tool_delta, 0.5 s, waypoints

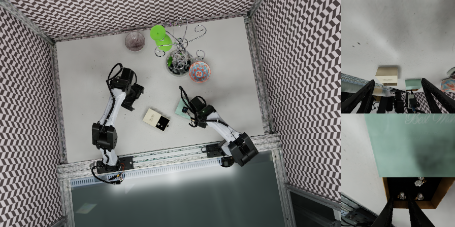R 168 1464 124, 1 100 -2, 40 1 92, 28. L -179 1408 219, 27 95 -15, 47 1 88, 94. Camera 1495, 0 99 10, 100 0 0

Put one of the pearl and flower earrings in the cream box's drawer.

R500500502500500500491 L500500500500500500501
